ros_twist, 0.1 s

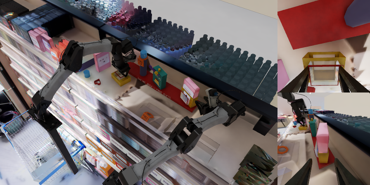R 580 -315 122, 35 90 -24, 93 -37 0, 57. L 520 198 52, 18 -4 -98, -22 -98 0, 65. Camera -190 -532 1023, 50 42 -75, 64 -77 0

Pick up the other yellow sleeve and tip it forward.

right_twist: {linear: {x: 0.000, y: 0.000, z: 0.000}, angular: {x: 0.00, y: 0.00, z: 0.00}}
right_gripper: {position: 0.057}
left_twist: {linear: {x: 0.011, y: -0.009, z: 0.031}, angular: {x: 0.00, y: 0.00, z: 0.00}}
left_gripper: {position: 0.023}
